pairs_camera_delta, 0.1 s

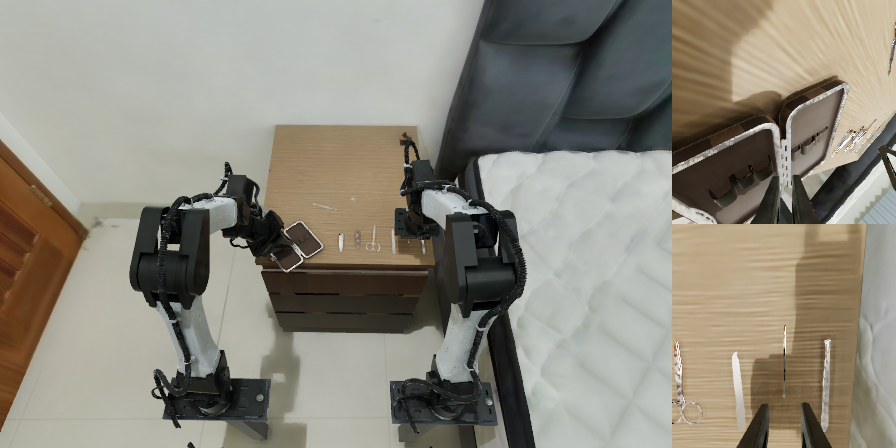R 189 23 1012, 2 32 95, 100 3 -3, 22. L -120 49 1008, 60 31 74, 65 -73 -22, 9. Camera 1374, 0 -56 -83

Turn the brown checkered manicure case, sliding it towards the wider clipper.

R: position x=+0 y=+5 z=+21 rotation rx=+1.2 ry=+0.3 rz=+0.4 grip=+1 | L: position x=+0 y=-29 z=-6 rotation rx=+7.3 ry=+0.9 rz=-11.5 grip=-9
